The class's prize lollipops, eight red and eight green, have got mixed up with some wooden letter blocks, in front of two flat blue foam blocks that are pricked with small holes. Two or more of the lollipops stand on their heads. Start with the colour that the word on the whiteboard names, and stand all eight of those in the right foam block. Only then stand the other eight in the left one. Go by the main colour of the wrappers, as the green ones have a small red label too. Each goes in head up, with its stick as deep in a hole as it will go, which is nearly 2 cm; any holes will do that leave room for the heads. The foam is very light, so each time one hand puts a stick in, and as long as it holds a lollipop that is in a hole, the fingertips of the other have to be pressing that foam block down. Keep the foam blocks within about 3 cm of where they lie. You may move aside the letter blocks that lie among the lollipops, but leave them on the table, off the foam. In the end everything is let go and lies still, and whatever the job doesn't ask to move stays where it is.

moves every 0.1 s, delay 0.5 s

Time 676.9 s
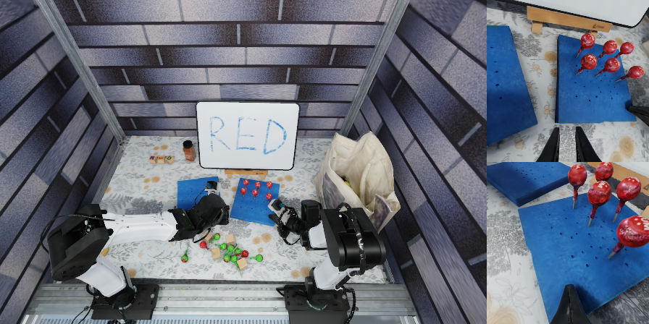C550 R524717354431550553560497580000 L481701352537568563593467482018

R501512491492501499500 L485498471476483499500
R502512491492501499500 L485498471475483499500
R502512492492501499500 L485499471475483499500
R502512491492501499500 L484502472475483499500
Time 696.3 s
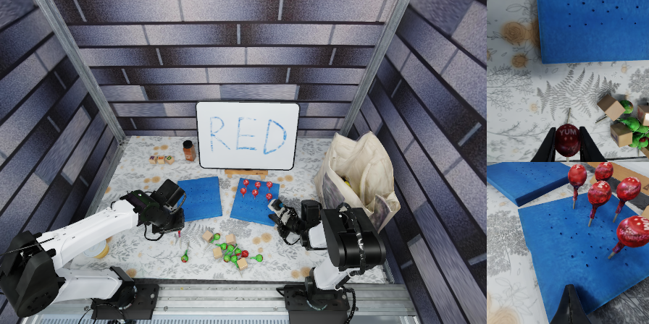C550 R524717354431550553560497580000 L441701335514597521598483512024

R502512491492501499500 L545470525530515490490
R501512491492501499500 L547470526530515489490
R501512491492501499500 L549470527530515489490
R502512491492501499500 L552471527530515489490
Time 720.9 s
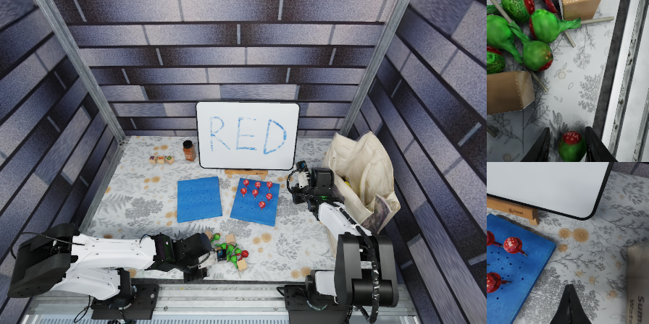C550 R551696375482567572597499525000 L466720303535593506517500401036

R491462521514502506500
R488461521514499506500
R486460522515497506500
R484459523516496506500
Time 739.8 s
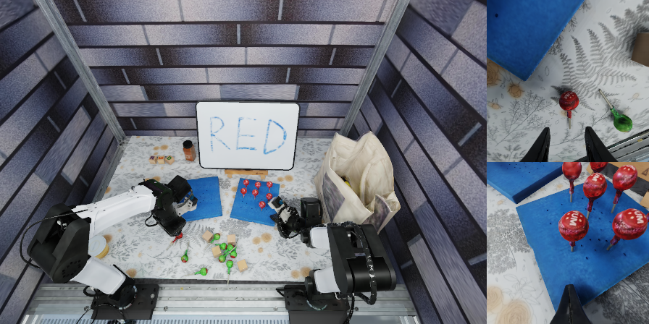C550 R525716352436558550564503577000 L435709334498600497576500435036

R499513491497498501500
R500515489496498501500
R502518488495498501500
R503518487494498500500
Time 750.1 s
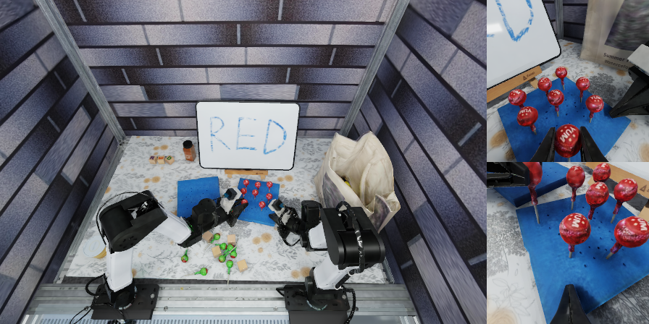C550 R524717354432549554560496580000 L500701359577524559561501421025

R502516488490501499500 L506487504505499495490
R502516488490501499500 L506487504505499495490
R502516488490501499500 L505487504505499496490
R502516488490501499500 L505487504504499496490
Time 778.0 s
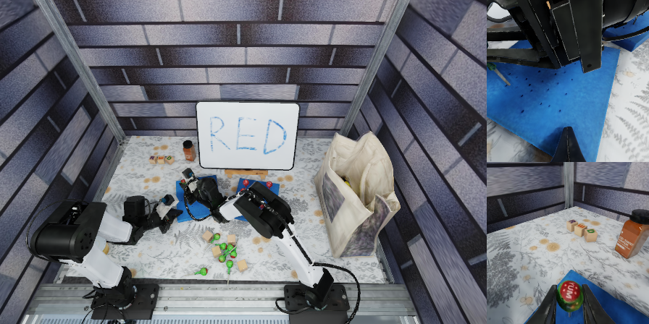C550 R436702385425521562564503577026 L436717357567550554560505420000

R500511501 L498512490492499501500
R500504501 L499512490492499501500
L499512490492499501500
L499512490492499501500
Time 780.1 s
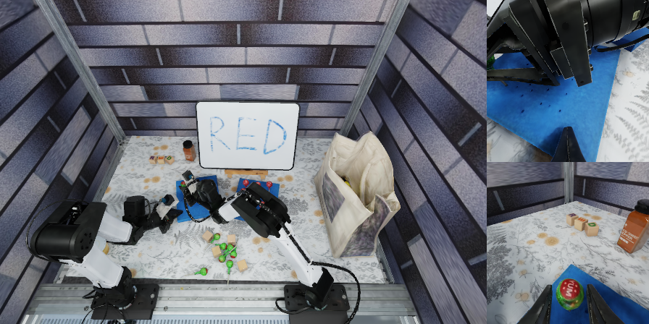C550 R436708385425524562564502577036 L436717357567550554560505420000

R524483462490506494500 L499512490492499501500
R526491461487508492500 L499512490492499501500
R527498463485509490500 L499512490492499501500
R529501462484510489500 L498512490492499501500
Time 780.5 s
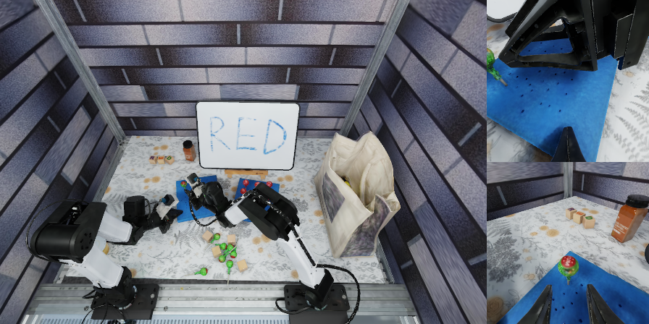C550 R443704379427527562565502576036 L436717357567550554560505420000

R532504461483511488500 L498512490492499501500
R532508463484510488500 L499512490492499501500
R534510462483510487500 L499512490492499501500
R536511460482511486500 L499512490492499501500
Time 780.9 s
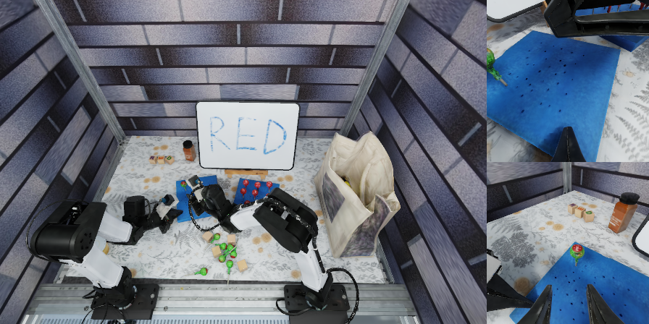C550 R448697368430536562568505573036 L436717357567550554560505420000

R534512465484510487500 L498512490492499501500
R534509463484511487500 L499512490492499501500
R534508463483512487500 L499512490492499501500
R529503469486511489500 L499512490492499501500
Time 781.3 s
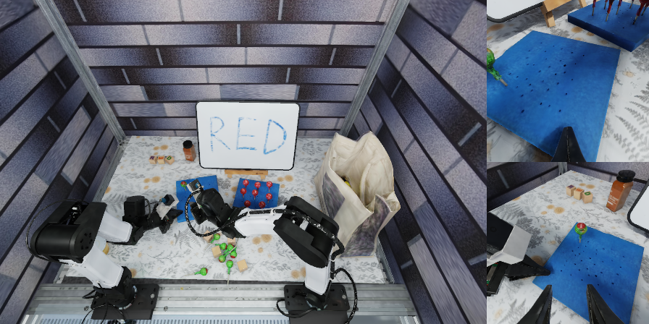C550 R454694357438550561573508568036 L436717357567550554560505420000

R529500468486511489500 L498512490492499501500
R532501466485512488500 L498512490492499501500
R528501472488510490500 L499512490492499501500
R530502470486511488500 L499512490492499501500
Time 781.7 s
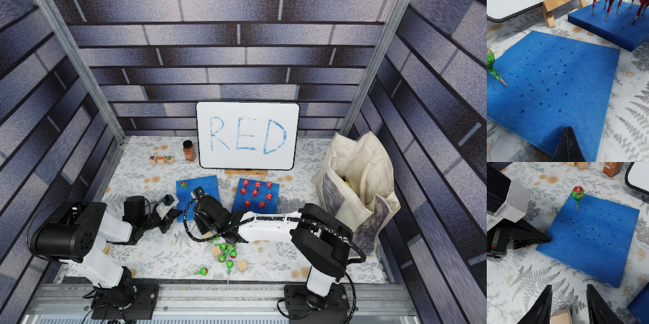C550 R461697345450567555579509561036 L436717357567550554560505420000

R533504467484512487500 L499512490492499501500
R533505463482513485500 L498512490492499501500
R534509459480513484500 L499512490492499501500
R535515460478513482500 L499512490492499501500
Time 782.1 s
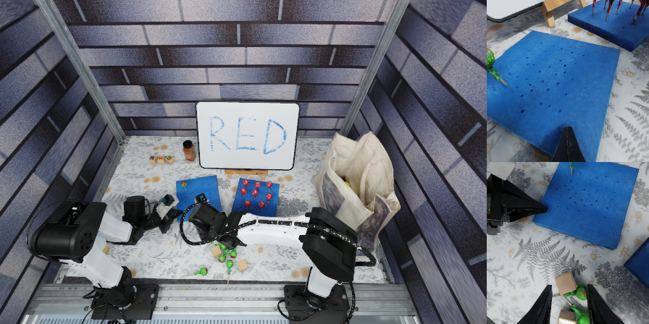C550 R467698335461579548584509553036 L436717357567550554560505420000

R535519462477512481500 L499512490492499501500
R530518470482509484500 L498512490492499501500
R527516473484509485500 L498512490492499501500
R523513475485508486500 L499512490492499501500
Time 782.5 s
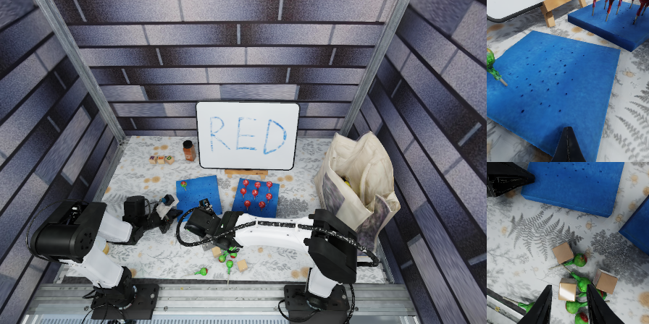C550 R473698327474588539590507544036 L436717357567550554560505420000

R520512477485508487500 L499512490492499501500
R518509481489505489500 L499512490492499501500
R518508484490505489500 L498512490492499501500
R517507486490505490500 L499512490492499501500
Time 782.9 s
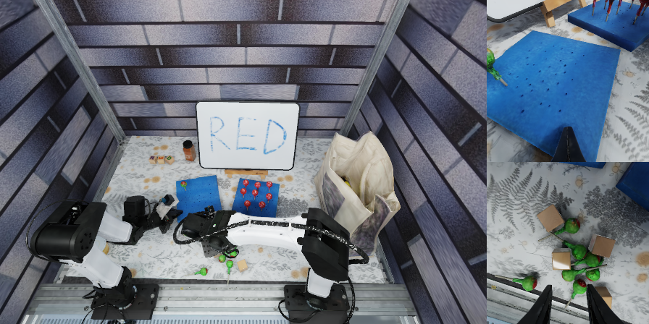C550 R479701318489597523594503533036 L436717357567550554560505420000

R515508487490505490500 L499512490492499501500
R516509487490505490500 L499512490492499501500
R516507489492505490500 L498512490492499501500
R516507491492505490500 L498512490492499501500
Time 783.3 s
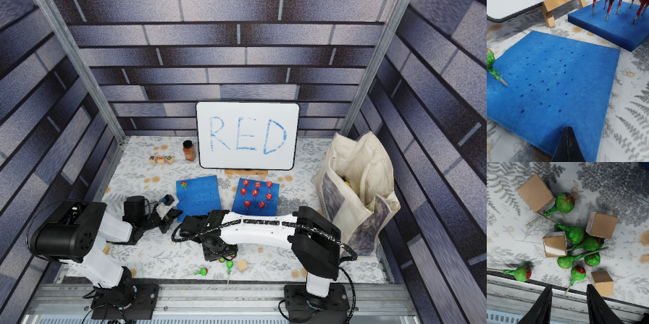C550 R481704313497599512596499528036 L436717357567550554560505420000

R516507492492505490500 L499512490492499501500
R516505493493504491500 L499512490492499501500
R516503494495503492500 L499512490492499501500
R515500495496503493500 L499512490492499501500
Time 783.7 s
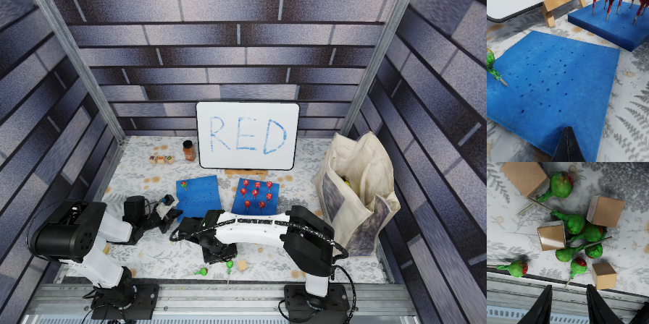C550 R482707310502600505597497526036 L436717357567550554560505420000

R514500496497503494500 L499512490492499501500
R513500496498502494500 L498512490492499501500
R514501496498502494500 L498512490492499501500
R512501497498502495500 L499512490492499501500
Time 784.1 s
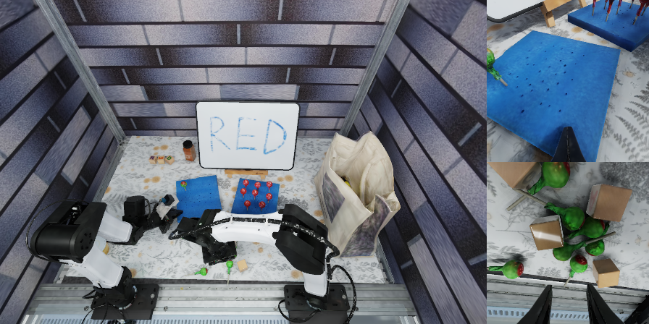C550 R482708309506600499597494523036 L436717357567550554560505420000

R509501498499501496500 L499512490492499501500
R506501499499501497500 L499512490492499501500
R504502499 L498512490492499501500
R502502499 L499512490492499501500
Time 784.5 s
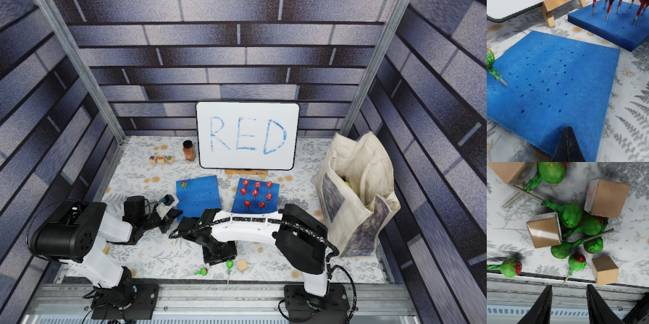C550 R483708308507600498597493522036 L436717357567550554560505420000

L499512490492499501500
L499512490492499501500
L498512490492499501500
R501511502501500500500 L498512490492499501500
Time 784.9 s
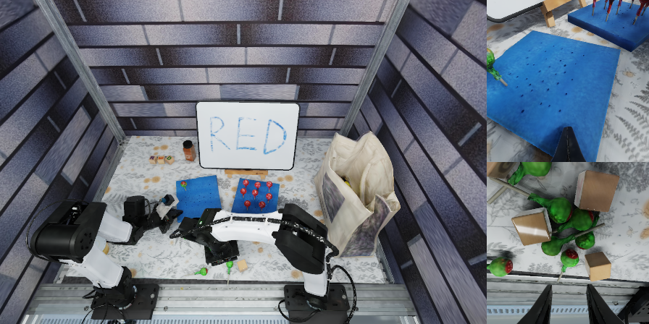C550 R485708308511599496597490521036 L436717357567550554560505420000

R502518503502500500500 L499512490492499501500
R501519504 L499512490492499501500
R498518505503500501500 L499512490492499501500
R496516506504500502500 L499512490492499501500
R497515505504499502500 L499512490492499501500
R497514505503499502500 L499512490492499501500
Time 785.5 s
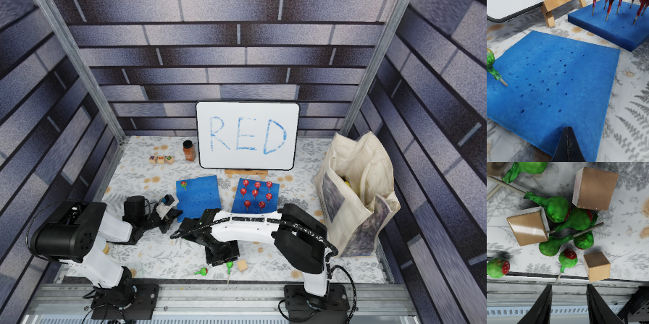C550 R486709308512599496597489521036 L436717357567550554560505420000

R496512505503499502500 L498512490492499501500
R496510505503499502500 L498512490492499501500
R497510505503499502500 L498512490492499501500
R498510504 L499512490492499501500
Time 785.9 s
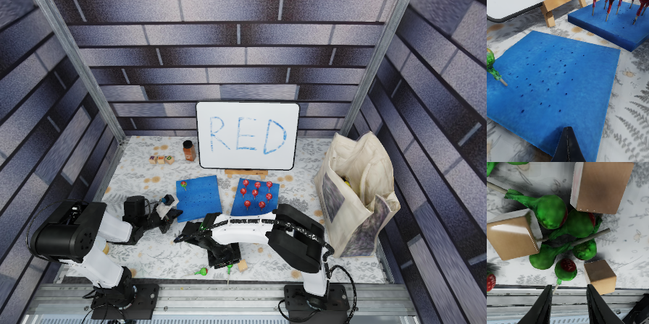C550 R487715307513599496597488521036 L436717357567550554560505420000

R498508504 L499512490492499501500
R498505505 L499512490492499501500
R497503505 L499512490492499501500
R498502504 L499512490492499501500
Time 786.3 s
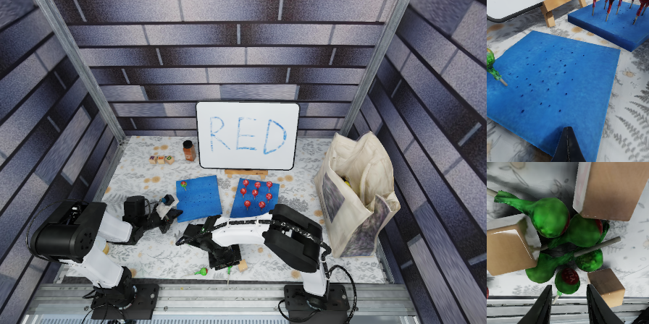C550 R487718308513599496597489521036 L436717357567550554560505420000

R499502504 L499512490492499501500
R499502504 L498512490492499501500
R499501504 L498512490492499501500
R499501502501500500464 L499512490492499501500
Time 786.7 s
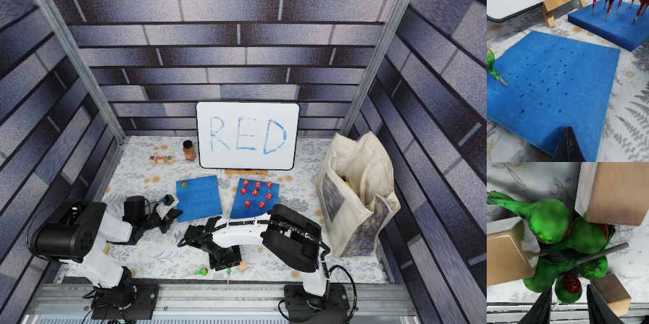C550 R487720308512599496597489521036 L436717357567550554560505420000

R500501502501500500464 L499512490492499501500
R500500501500500500475 L499512490492499501500
R500500501500500500475 L498512490492499501500
R500500501500500500475 L499512490492499501500
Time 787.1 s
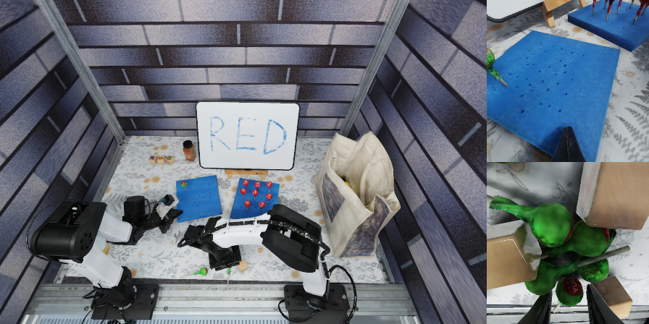C550 R487720308511599498597489521036 L436717357567550554560505420000

L499512490492499501500
L499512490492499501500
L498512490492499501500
L498512490492499501500
L499512490492499501500
L499512490492499501500
L499512490492499501500
L499512490492499501500
L499512490492499501500
L498512490492499501500
L498512490492499501500
L499512490492499501500
L499512490492499501500
R500494500 L499512490492499501500
R500488500 L498512490492499501500
R499473502502499501490 L499512490492499501500
R497459505504498503490 L499512490492499501500
R493452512510495506490 L499512490492499501500
R491450518515491509490 L498512490492499501500
R490455523519488510490 L498512490492499501500
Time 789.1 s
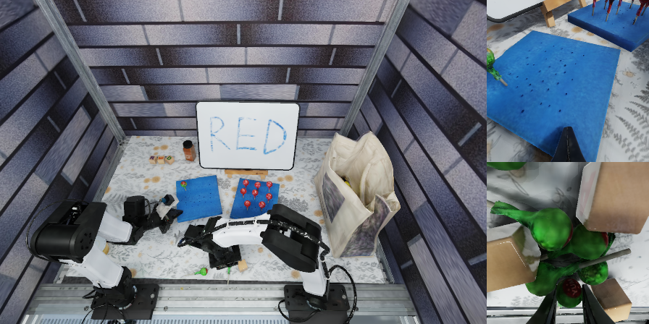C550 R487721309512599498597489521026 L436717357567550554560505420000

R489460527521487510490 L499512490492499501500
R486463529523486511490 L499512490492499501500
R482464531524485512490 L499512490492499501500
R481465531525484513490 L498512490492499501500
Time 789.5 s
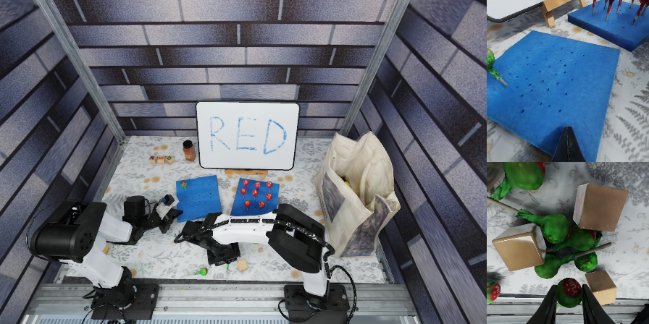C550 R486713311510599504597490522026 L436717357567550554560505420000

R481467532525484513490 L499512490492499501500
R479467534525485513490 L499512490492499501500
R477465536526485515490 L499512490492499501500
R475464538526485516490 L498512490492499501500
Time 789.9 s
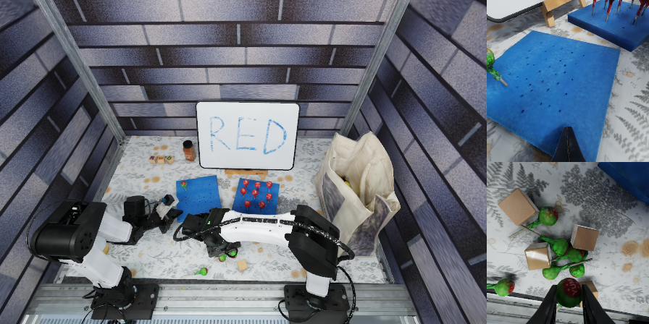C550 R484704320501597523595491532026 L436717357567550554560505420000

R475463540526485516490 L498512490492499501500
R472461541527485517490 L499512490492499501500
R469460542528484518490 L499512490492499501500
R468459543528484518490 L499512490492499501500
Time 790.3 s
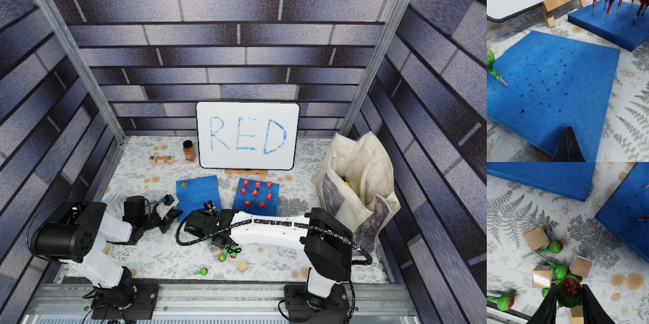C550 R480699328489590542589490545026 L436717357567550554560505420000

R466456544528483519490 L498512490492499501500
R464454545528483520490 L499512490492499501500
R462456544528482521490 L499512490492499501500
R466463531522485517490 L499512490492499501500
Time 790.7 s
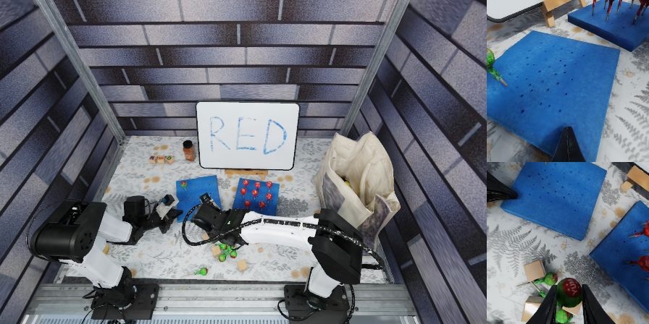C550 R477695340475578557583487555026 L436717357567550554560505420000

R465467529520485516490 L498512490492499501500
R465467531520484516490 L498512490492499501500
R468468531519485516490 L499512490492499501500
R469469534519486516490 L499512490492499501500
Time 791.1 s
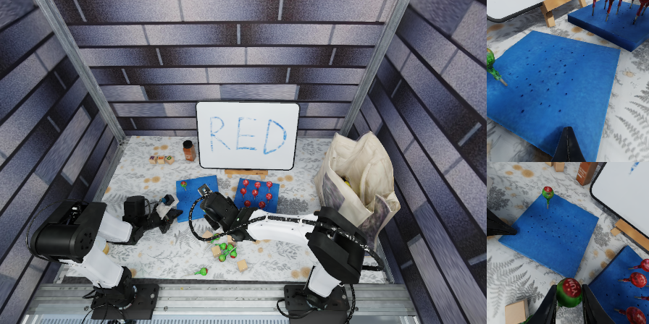C550 R472691354460561568577481561026 L436717357567550554560505420000

R465465534520486516490 L499512490492499501500
R461462537521485517490 L499512490492499501500
R467459527518488516490 L499512490492499501500
R469461525517488515490 L498512490492499501500
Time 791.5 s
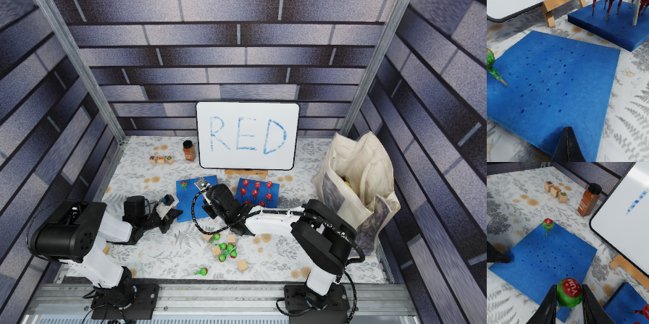C550 R466690365449548572571477566026 L436717357567550554560505420000

R469465527516489515490 L498512490492499501500
R469471530515490514490 L499512490492499501500
R475483524512492512490 L499512490492499501500
R479487513510492510490 L499512490492499501500
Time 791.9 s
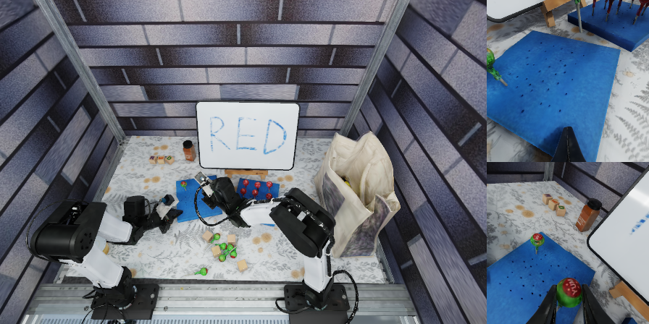C550 R461693377442538572567473569026 L436717357567550554560505420000

R481482505509493510490 L498512490492499501500
R484480502508494510490 L499512490492499501500
R486479502508495510490 L499512490492499501500
R487480502508495510490 L499512490492499501500
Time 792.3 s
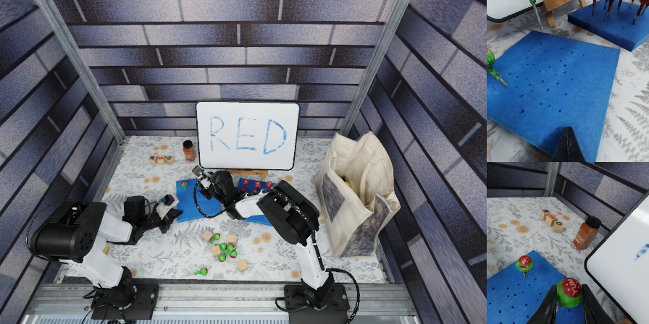C550 R456693387436529572565471570026 L436717357567550554560505420000

R488481501507495509490 L498512490492499501500
R488480501507495509490 L498512490492499501500
R488479501507496509490 L499512490492499501500
R489479500507496509490 L499512490492499501500
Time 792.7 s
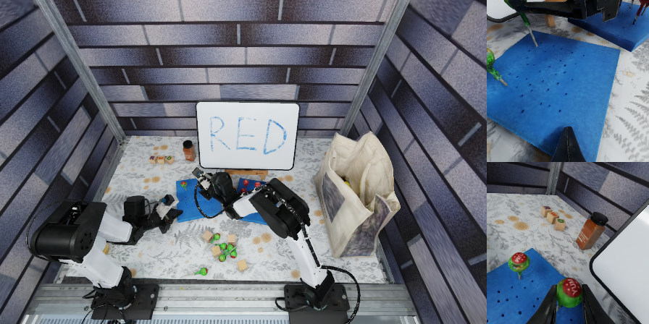C550 R454699390434527570564470571026 L436717357567550554560505420000

R489480500507496508490 L499512490492499501500
R490482500506496508490 L499512490492499501500
R490483499505496507490 L499512490492499501500
R490483499505496507490 L498512490492499501500
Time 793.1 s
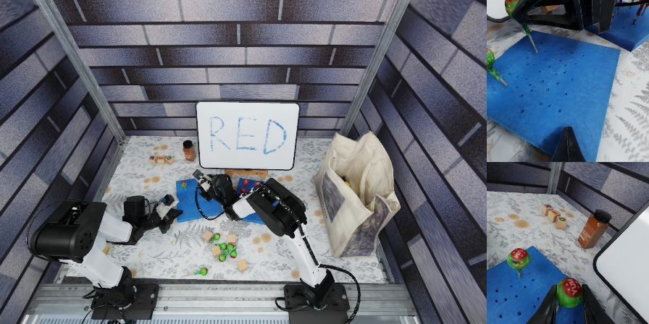C550 R453702390434526570563470571026 L436717357567550554560505420000

R491483499504496506490 L498512490492499501500
R491483498504496506490 L498512490492499501500
R491484498504496506490 L499512490492499501500
R491484498504496506490 L499512489492499501500
